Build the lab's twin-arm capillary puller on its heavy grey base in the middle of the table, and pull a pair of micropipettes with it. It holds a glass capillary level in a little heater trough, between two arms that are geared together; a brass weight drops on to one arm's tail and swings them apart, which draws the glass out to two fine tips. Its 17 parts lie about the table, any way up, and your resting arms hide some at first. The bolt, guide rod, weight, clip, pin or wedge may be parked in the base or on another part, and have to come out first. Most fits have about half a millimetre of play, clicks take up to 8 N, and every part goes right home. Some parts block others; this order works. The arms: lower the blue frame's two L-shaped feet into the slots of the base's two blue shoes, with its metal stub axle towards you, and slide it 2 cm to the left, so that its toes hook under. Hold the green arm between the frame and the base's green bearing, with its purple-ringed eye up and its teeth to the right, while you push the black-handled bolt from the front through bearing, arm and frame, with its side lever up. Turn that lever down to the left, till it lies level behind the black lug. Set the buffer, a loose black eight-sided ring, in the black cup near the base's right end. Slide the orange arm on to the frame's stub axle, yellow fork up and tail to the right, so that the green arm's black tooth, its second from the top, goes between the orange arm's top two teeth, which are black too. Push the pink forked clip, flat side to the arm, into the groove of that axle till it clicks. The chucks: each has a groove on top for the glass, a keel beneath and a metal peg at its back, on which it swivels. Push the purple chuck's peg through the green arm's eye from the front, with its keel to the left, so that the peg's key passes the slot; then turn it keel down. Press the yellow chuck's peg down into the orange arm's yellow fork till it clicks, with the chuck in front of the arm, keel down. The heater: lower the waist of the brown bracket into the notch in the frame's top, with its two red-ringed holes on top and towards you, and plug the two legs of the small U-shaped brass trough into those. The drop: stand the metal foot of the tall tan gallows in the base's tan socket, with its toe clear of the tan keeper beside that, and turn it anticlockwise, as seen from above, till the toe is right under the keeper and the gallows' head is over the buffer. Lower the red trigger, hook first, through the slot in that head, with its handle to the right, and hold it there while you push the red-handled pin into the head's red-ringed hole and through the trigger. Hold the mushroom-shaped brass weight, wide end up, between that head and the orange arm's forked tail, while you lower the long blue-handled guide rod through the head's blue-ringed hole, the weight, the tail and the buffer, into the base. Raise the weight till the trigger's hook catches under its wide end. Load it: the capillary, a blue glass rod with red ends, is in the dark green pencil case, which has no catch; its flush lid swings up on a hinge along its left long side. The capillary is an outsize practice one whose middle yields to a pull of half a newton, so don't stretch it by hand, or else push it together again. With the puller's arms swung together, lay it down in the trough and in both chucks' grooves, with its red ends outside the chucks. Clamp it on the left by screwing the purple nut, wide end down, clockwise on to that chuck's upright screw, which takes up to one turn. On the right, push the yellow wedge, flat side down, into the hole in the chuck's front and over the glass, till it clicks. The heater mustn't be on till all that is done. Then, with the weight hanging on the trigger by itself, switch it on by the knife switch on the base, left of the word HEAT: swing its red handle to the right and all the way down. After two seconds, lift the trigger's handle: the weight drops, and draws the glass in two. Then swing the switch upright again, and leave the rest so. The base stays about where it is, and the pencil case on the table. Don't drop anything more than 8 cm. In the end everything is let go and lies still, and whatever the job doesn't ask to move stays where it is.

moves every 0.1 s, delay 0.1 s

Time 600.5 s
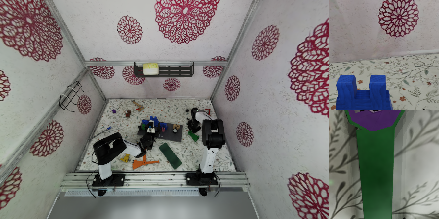C550 R557720370499600502564502423030 L480682368517499599599501483061

hold
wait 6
R500501499500500501470
R500501499500500501470
R500500500500500501483
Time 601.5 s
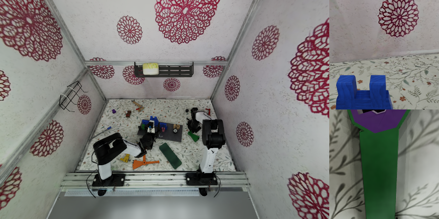C550 R557720370499600502564502423018 L480682368517499599599501483061

R500500499500500501483
R500500499500500501483
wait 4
R499489499 L497490499497504500500
R499477498 L495480498495508500500
R492466498503498500490 L491465496491514501500
R486456498506495499490 L490456494489518501500
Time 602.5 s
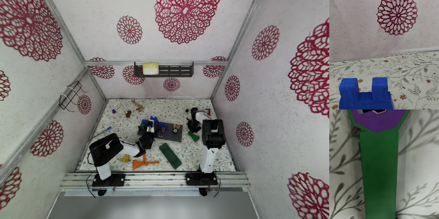C550 R557720369499600501564501423018 L478678368520502598598501480061

R473443501515491498490 L492462490486522503493
R463437502521488497490 L496474488482525506493
R459437499523486496490 L500482487480527508486
R461442497523487495490 L501482486479528508490
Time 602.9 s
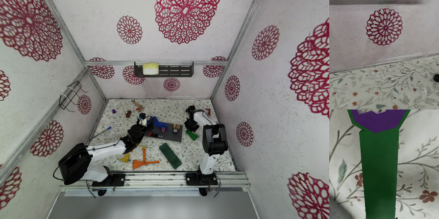C550 R545705366499599514574510433018 L472659367538510592592498462050

R463446498523488494490 L500482483479528508486
R464447499524488494490 L499482480479529507490
R463447502525488494490 L499484478480529507490
R464446503526488495490 L498484475480529506495
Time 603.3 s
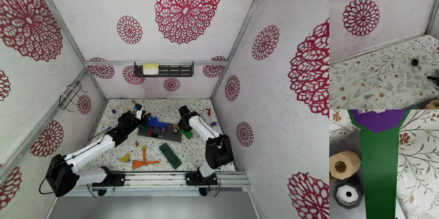C550 R531692362500595531585517450018 L470648367556526579582494443033

R466448504526490496490 L498485474481528505500
R468450505526491496490 L498486473483527504500
R476456507523493498490 L500493476485523504500
R476456507523493498490 L500498477485523504500
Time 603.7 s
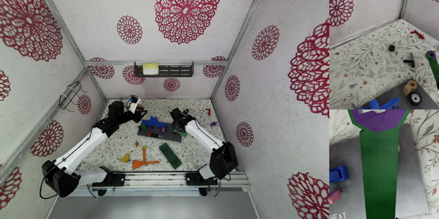C550 R521683360498589546591520465018 L467641364569536563570488430031

R474454507524493499490 L498496478485523504500
R475457506522493499490 L497493481487520503500
R472454506523492500490 L496490479488521502500
R471451506525492499490 L496491476487522502500
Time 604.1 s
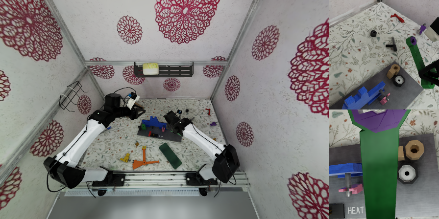C550 R512677358496582556595521477018 L466638362576545546558482421031

R474453507523493500490 L496493479488519501500
R471449506525492501490 L496494478488519501500
R469446507526491502490 L495495476487519501500
R473448507524493503490 L496495479489516500500
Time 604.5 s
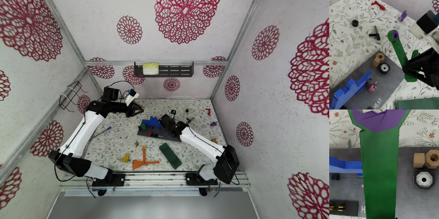C550 R503673356492575566598519491018 L464635360581551529546475415031

R469446505525491503490 L496497480490514500500
R468444505526491503490 L497498478491512499500
R473448505524493504490 L498496482493510499500
R470447504524492504490 L499497485495507498500
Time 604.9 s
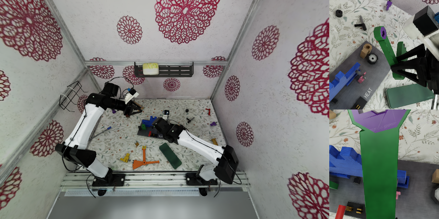C550 R494667354485565575599516506018 L463633358582554517538470412031

R471449505524493504490 L500498488496505498500
R472452503522493504490 L501498490496503497500
R474455503521494505490 L501497492497503497500
R478460504519495504490 L501496494497503497500
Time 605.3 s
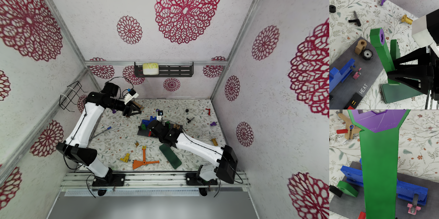C550 R484659353476552582597513520018 L462634356583555513535469412031

R480464504517496504490 L501496494498502497500
R482466504515497504490 L501496495498502497500
R485469504514498505490 L501496495498502497500
R487470504513498505490 L501496495498502497500
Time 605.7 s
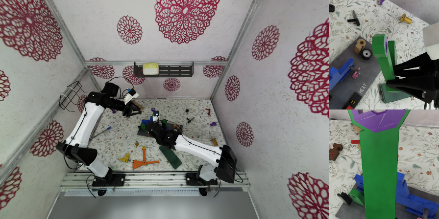C550 R479656352472545584596509527018 L462634356583555513535468412031

R488471503512498506490 L501496495498502497500
R488470503511499506490 L501496495498502497500
R487471502511499506490 L501496495498502497500
R489472502510499506490 L501496495498502497500
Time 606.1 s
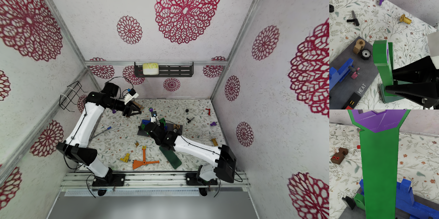C550 R477655352469542585595506531018 L462634356583554512534467412031

R492473503509500507490 L501497497
R495474504508501507490 L500498498
R497475504507502507490
R497475503507502507490
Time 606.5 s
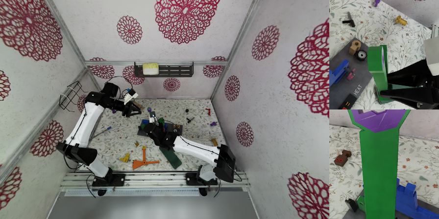C550 R475654352468540586594505533018 L462633355584553510533466412031

R497476503506502507490
R497476503506501507490
R497476503506501507490
R497476503506501507490
R497476503506501507490
R497476503506501507490
R497476503506501507490
R497476503506502507490
R497476503506502507490
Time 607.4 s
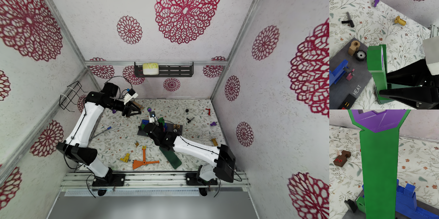C550 R475654352468539586594505533018 L462633355584553510532465412031

R497478502505502507490
R497479502505501507490
R497479502505501506490
R497479502505501506490
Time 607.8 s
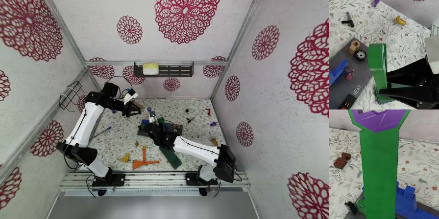C550 R475653352468538587595505532018 L462633355584553510532465412031

R497480501504501506490
R497480501504501506490
R497480502504501506490
R497480501504501506490
R497480501504501506490
R497480501504501506490
R497480502504501506490
R497480502504501506490
R497480501504501506490
R497480501504501506490
R497480501504501506490
R497480502504501506490
R498481502504501506490
R498481502504501506490
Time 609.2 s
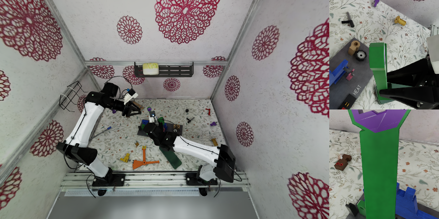C550 R475653352468538587595506532018 L462633355584553510532465412031

R498481502504501505490
R498482501504501505490
R498482501504501505490
R498482501504501505490
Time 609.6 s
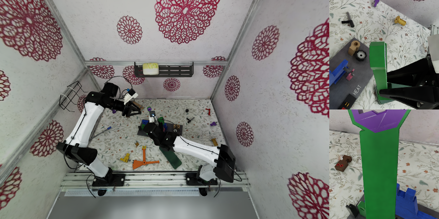C550 R475653352468537587595506532018 L462633355584553510532465412031

R498483501503501505490
R498483501503500505490
R498483501503500505490
R498483501503500505490
R498483501503500505490
R498483501503500505490
R498484501503500505490
R499485501503500504490
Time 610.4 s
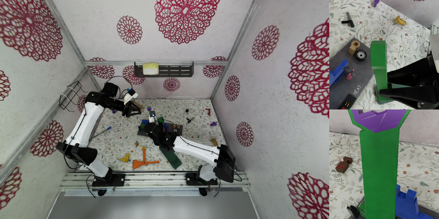C550 R475652352468536588594507532018 L462633355584553510532465412031

R499487501502501503490
R500489500
R501490500
R501494500
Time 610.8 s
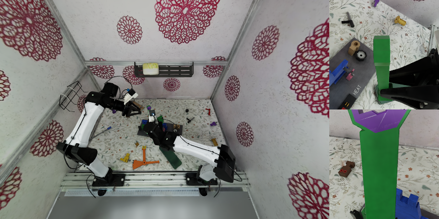C550 R474650353467534588594508532018 L462633355584553510532465412031

R501495500
R501495500
R501495500
R501495500
R501495500
R501496499
R501498499
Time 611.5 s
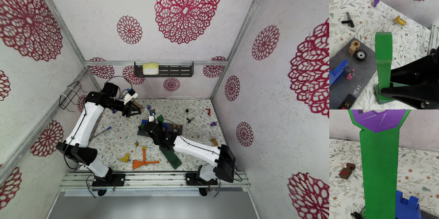C550 R474648353467533588594509532018 L462633355584553510532465412031

hold
hold
hold
L510506501
L520512503
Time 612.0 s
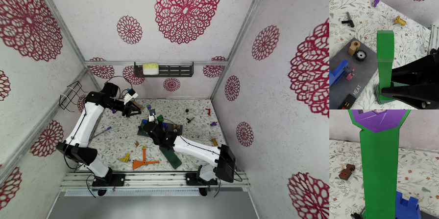C550 R474648353467533589594509532018 L462633355584553510532465412031

L525517503499499501500
L525516503
L515507504502497501500
L512504505503497501500
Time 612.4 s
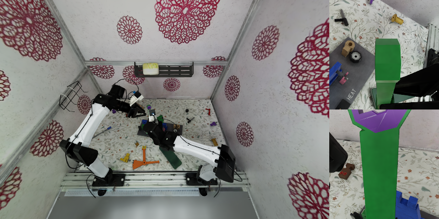C550 R474649353467533588595509532018 L470638355585553506530462412031

L510503504503497501500
L511505502503497501500
L511506500502498501500
L509505500502498501500
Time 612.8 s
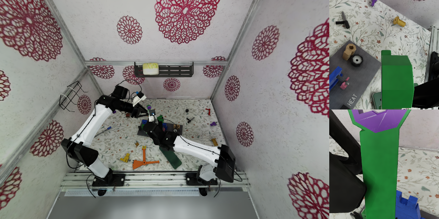C550 R474649353468534588595509531018 L473641357585553507531462413031

L508501501503497501500
L505500500503498501500
L505501500503498501500
L505502500503498501500
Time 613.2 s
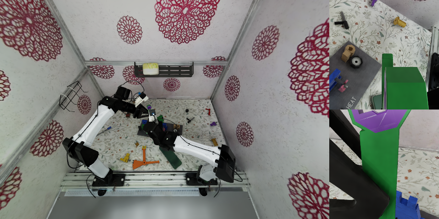C550 R474648353467533588595509531018 L475642357585553508531463413031

L505503499502498501500
L504502499502498501500
L502499499503498501500
L501499499503498501500
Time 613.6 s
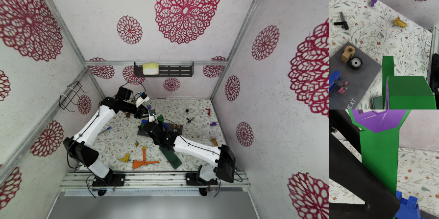C550 R474648353467533588595509531018 L477643357585552508531462413031

L500499498502498501500
L500499498502498501500
L500499498502498501500
L500499498502498501500
L500499498503498501500
L500499498503498501500
L500499498503498501500
